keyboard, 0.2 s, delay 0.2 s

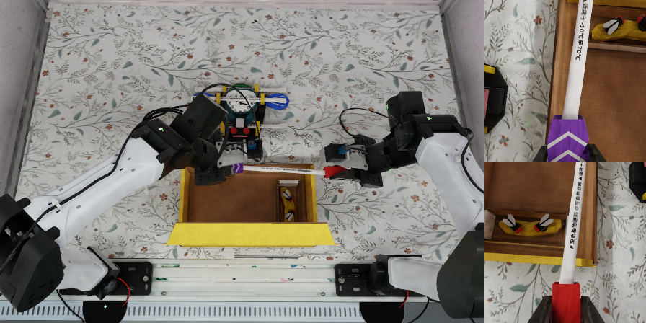R 207 757 228, -62 78 -3, -4 0 100, 26. L -20 756 237, 48 87 6, 8 2 -100, 26. Camera 867, 1 95 31, 100 -1 0

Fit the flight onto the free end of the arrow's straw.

R> x7 L> d3 w1 e1 x7
